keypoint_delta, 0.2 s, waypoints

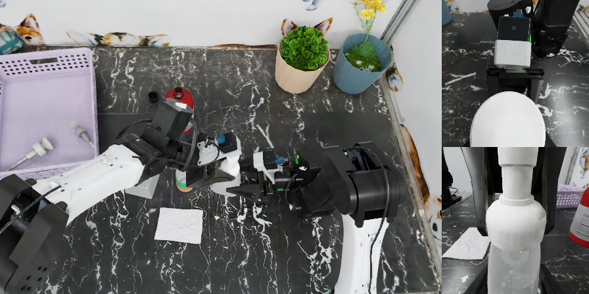R 82 802 332, -100 3 -4, -4 -1 100, 52. L 70 740 331, 84 54 4, 5 -1 -100, 42. Camera 858, 6 89 46, 100 -7 0

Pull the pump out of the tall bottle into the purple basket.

R502501500498500541502500463 L503502479489503609481502521
